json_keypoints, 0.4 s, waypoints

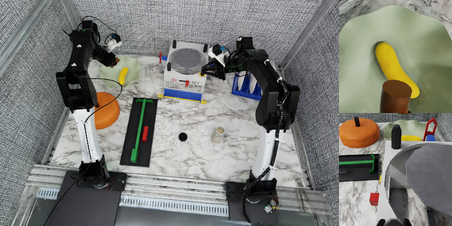R 473 -89 211, 7 92 -38, 100 -8 0, 17. L 537 354 148, 39 -26 -88, -56 -83 0, 17. Camera -161 22 871, 51 3 -86, 9 -100 1
{"right": {"points": [464.5, -199.4, 256.4, 454.6, -87.4, 210.5, 491.6, -90.2, 210.7]}, "left": {"points": [491.0, 385.3, 253.8, 527.0, 338.5, 147.7, 547.6, 368.9, 147.6]}}

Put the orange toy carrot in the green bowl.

{"right": {"points": [465.2, -199.5, 252.2, 464.1, -88.9, 204.6, 484.0, -90.6, 204.5]}, "left": {"points": [496.1, 395.5, 240.2, 538.1, 359.3, 133.3, 548.2, 376.6, 133.3]}}
